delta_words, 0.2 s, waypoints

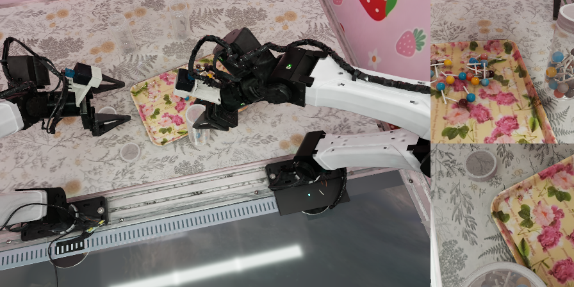R -33 551 285, -70 72 -1, 3 5 100, 56. L -216 567 327, 92 30 24, 27 -4 -96, 94. Camera 710, 1 93 36, 100 -1 0

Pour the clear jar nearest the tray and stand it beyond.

R left 66 up 19 away 46 tipnear 2 cw 24 tipleft 5 close 16 L left 5 down 4 near 10 tipaway 2 ccw 4 tipright 1 open 1
